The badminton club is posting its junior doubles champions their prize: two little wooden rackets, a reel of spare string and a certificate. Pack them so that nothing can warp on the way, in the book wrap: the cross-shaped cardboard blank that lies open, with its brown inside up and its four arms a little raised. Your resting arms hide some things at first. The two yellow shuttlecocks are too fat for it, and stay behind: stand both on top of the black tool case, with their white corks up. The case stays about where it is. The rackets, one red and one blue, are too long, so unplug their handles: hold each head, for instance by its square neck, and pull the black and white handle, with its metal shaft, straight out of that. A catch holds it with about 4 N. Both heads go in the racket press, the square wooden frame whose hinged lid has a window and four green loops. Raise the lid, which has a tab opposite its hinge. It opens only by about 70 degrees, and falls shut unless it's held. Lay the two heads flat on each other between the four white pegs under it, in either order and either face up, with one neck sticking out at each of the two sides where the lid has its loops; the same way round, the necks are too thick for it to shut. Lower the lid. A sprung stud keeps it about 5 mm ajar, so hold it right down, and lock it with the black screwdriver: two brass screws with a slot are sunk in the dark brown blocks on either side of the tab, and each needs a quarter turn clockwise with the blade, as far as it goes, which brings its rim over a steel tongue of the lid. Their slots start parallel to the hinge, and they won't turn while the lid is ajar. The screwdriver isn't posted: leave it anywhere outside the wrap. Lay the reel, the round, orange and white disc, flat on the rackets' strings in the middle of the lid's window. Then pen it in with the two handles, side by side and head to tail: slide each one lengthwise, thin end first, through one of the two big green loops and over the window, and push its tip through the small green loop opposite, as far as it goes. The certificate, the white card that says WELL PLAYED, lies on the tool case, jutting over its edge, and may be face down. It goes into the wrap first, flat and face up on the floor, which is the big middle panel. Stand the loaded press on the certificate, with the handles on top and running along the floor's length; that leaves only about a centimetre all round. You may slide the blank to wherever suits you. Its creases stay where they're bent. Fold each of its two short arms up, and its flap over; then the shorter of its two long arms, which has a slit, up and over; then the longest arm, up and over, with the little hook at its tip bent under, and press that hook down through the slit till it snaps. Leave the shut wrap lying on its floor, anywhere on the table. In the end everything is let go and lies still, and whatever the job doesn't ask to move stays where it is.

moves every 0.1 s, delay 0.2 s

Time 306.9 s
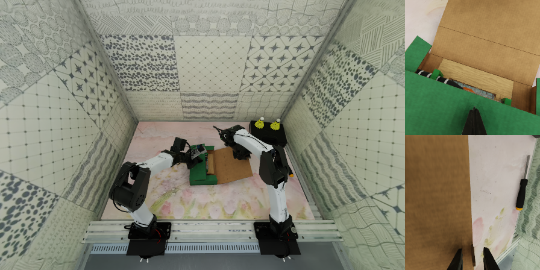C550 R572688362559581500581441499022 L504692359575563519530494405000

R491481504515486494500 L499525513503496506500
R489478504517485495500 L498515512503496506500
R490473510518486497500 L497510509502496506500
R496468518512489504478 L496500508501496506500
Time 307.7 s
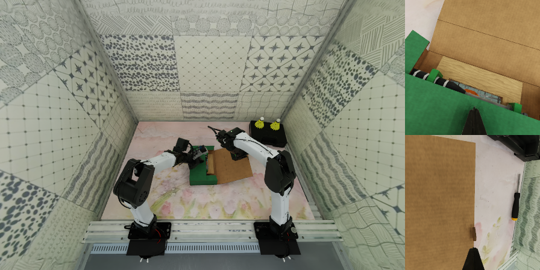C550 R566679364553582519583445506000 L504695359572567518530493405000

R517492471464478528500 L454490504511506479500
R507498473470474534500 L442492501513509470500
R499501479477472539500 L444487500518513465500
R494501486486471544500 L461498498518514471500
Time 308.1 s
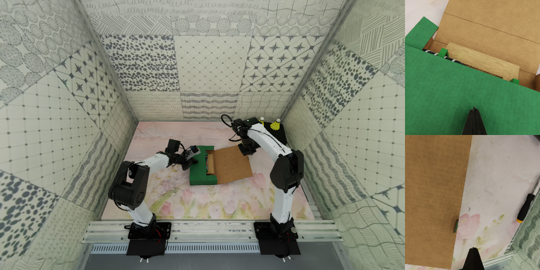C550 R575678360530595494592473529000 L490695359582554519530489405000

R492502489492470546500 L477510498516514477500
R489499495501470547500 L493517496513511486500
R487494501510471548500 L500517498511507492500
R488487511521472547500 L500508502510504496500
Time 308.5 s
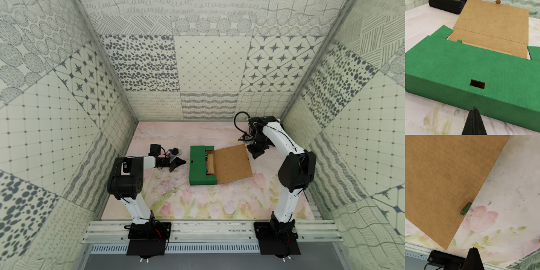C550 R577680356492598481586516549000 L479698358594530515519490402000

R490482519529474546500 L499505504508502498500
R495486528539475542500 L498503505506501499500
R499492534545476539500 L498503506505500500500
R503508532548479535500 L498504506504499500500
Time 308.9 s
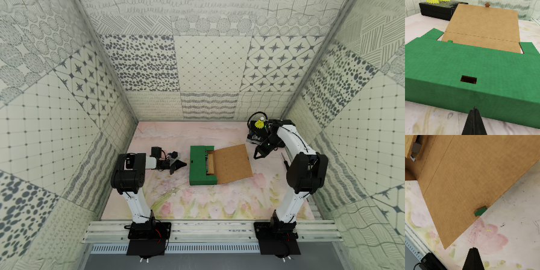C550 R578679359453588492562539568000 L479699357596526513515495401000

R507519530550482532500 L498505506503499501500
R508525518549486529500 L498505504
R510524511549489527500 L498504502
R507517506541493522500 L498502502
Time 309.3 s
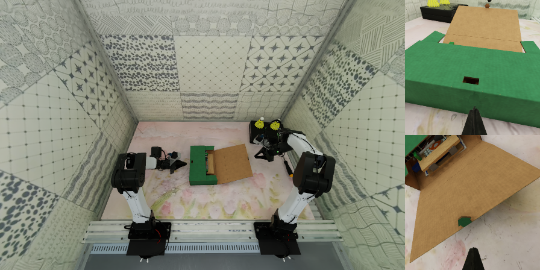C550 R582688363427568512541529587000 L479699358596525514515498401000

R505510504535495517500
R501499506526497511500
R500495507519498507500
R500495506512498504500
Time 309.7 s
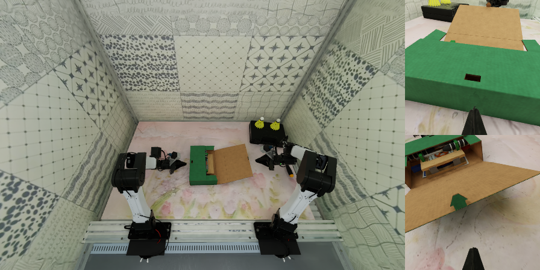C550 R584694362416548526534509594000 L479699358596525515516498401000

R500497504507499503500
R500498502505500503500
R501499502504500503500
R501500501503500503500
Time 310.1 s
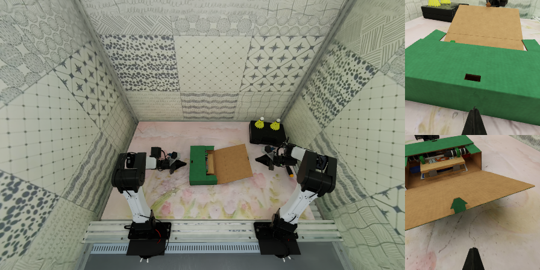C550 R584693363415544528532502595000 L479699358596525515516498401000

hold
hold
hold
hold
